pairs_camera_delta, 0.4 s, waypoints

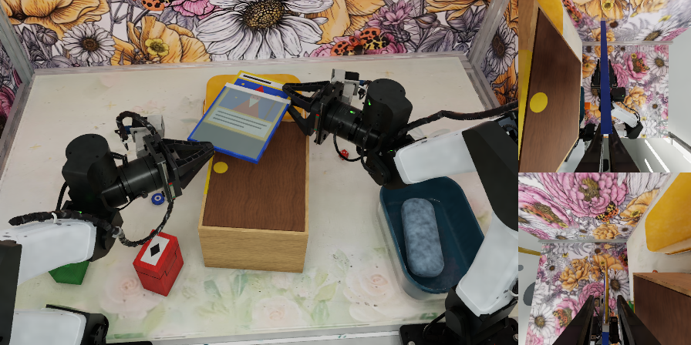R 53 -138 857, -83 -44 35, 0 61 79, 31. L -86 -36 773, 87 -39 30, 0 -62 -79, 7. Camera 813, 0 -61 -79

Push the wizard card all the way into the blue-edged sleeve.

R: position x=+37 y=+17 z=-2 rotation rx=-2.7 ry=+1.2 rz=-2.7 grip=+1 | L: position x=+1 y=+0 z=+0 rotation rx=+0.1 ry=+0.1 rz=+0.5 grip=-7
